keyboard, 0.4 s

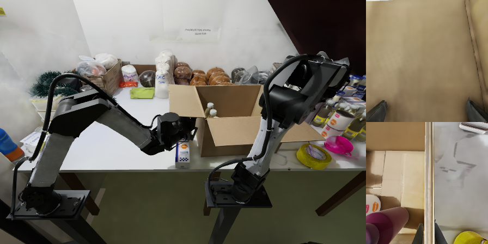R 449 362 561, -5 81 59, 99 -2 10, 9. L 66 408 552, 64 5 77, 5 -100 3, 92. Camera 557, 1 60 80, 100 -1 0

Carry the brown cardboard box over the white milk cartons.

R> a1 s1 x9
